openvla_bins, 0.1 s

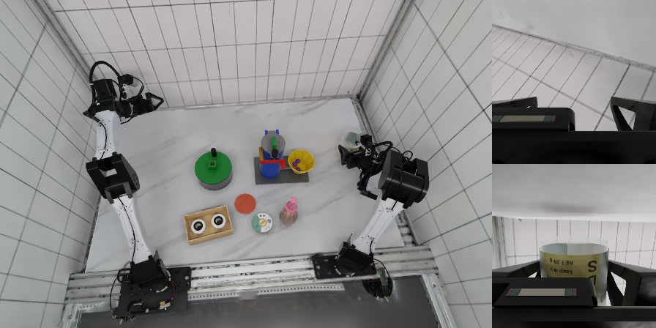R 411 -76 1043, -30 -71 64, -95 30 -12, 73. L -365 -238 1023, 53 -32 78, -81 8 58, 95. Camera 933, -2 -50 -86

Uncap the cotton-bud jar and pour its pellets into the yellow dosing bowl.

128 129 130 128 128 128 185 128 128 128 128 128 128 255
